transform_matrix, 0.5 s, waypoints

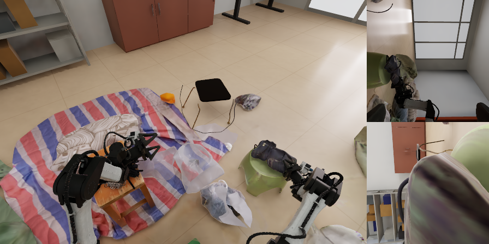R 470 -582 296, 95 30 -13, -11 -7 -99, 36. L 454 114 540, 56 -83 3, 0 3 100, 94. Camera -70 -19 1240, 68 0 -74, -1 -100 -2
right matrix: 0.302 -0.114 0.946 0.470 -0.953 -0.069 0.296 -0.582 0.031 -0.991 -0.129 0.296; gripper: 0.036
left matrix: 0.831 -0.004 0.556 0.454 0.555 0.030 -0.831 0.114 -0.014 1.000 0.027 0.540; gripper: 0.094

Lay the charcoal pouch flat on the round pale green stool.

right matrix: 0.311 -0.136 0.941 0.467 -0.950 -0.037 0.309 -0.580 -0.007 -0.990 -0.140 0.287; gripper: 0.000
left matrix: 0.824 0.001 0.567 0.455 0.567 0.027 -0.823 0.114 -0.017 1.000 0.022 0.539
